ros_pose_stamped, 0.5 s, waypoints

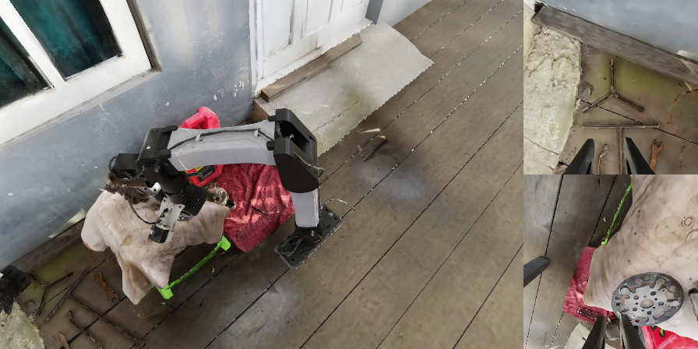R 223 -74 360, -1 -1 -100, 90 44 -1, 15. L 449 408 181, 45 17 -88, 35 -94 -1, 29. Camera -120 -17 1014, 39 -34 -85, -66 -75 -1
right_pose: {position: {x: 0.2227, y: -0.0740, z: 0.3605}, orientation: {x: -0.531, y: -0.847, z: 0.007, w: 0.002}}
right_gripper: {position: 0.0151}
left_pose: {position: {x: 0.4485, y: 0.4077, z: 0.1806}, orientation: {x: -0.954, y: -0.169, z: -0.244, w: 0.047}}
left_gripper: {position: 0.0293}

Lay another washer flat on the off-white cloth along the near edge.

right_pose: {position: {x: 0.2424, y: -0.2341, z: 0.3274}, orientation: {x: -0.643, y: -0.766, z: 0.005, w: -0.002}}
right_gripper: {position: 0.0145}
left_pose: {position: {x: 0.4485, y: 0.4078, z: 0.1806}, orientation: {x: -0.954, y: -0.170, z: -0.244, w: 0.047}}
left_gripper: {position: 0.0300}
